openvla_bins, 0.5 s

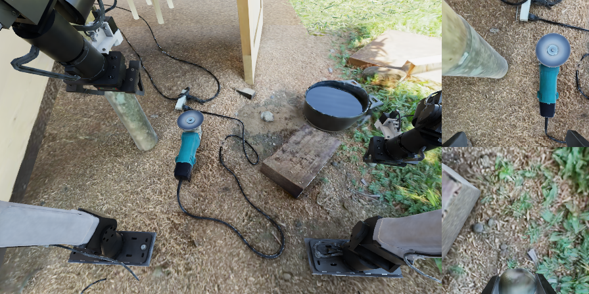R 466 37 572, 8 34 94, 98 15 -14, 33. L -230 -131 425, 4 16 99, 100 4 -5, 92. Camera 586, -2 -61 -79

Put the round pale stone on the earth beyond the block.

82 95 143 127 127 125 74 128 128 128 128 128 128 255
